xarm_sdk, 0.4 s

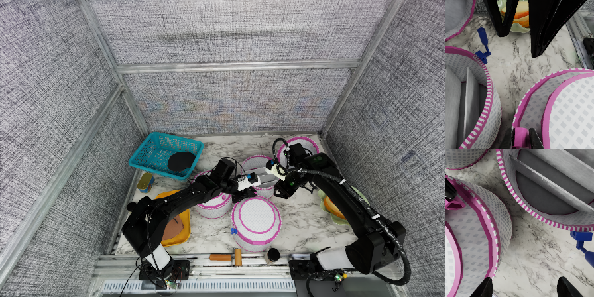R 262 -175 194, 12 26 -96, 71 -70 -10, 52. L 259 -65 172, 1 -86 -50, -100 -2 2, 12. Camera -104 47 903, 64 2 -77, 0 -100 -2
right.set_servo_cartesian([262.4, -175.4, 193.7, -174.1, -15.8, 44.1])
right.set_gripper_position(488)
left.set_servo_cartesian([259.2, -64.7, 172.4, 178.3, -59.7, -87.2])
left.set_gripper_position(116)

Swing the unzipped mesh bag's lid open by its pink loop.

right.set_gripper_position(484)
left.set_servo_cartesian([242.4, -64.4, 212.9, 209.7, -54.1, -112.5])
left.set_gripper_position(0)
